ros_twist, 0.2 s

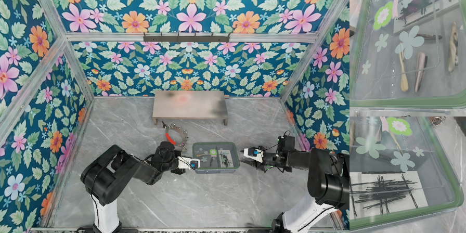R 322 -238 61, 38 78 -50, 91 -22 36, 39. L 312 3 54, 44 -74 -51, -79 -4 -61, 0. Camera -117 69 886, 63 0 -78, 0 -100 0

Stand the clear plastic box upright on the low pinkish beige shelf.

right_twist: {linear: {x: -0.096, y: -0.068, z: -0.036}, angular: {x: 0.42, y: 0.92, z: -0.56}}
right_gripper: {position: 0.080}
left_twist: {linear: {x: -0.077, y: 0.067, z: -0.028}, angular: {x: -0.58, y: 1.10, z: 0.68}}
left_gripper: {position: 0.041}
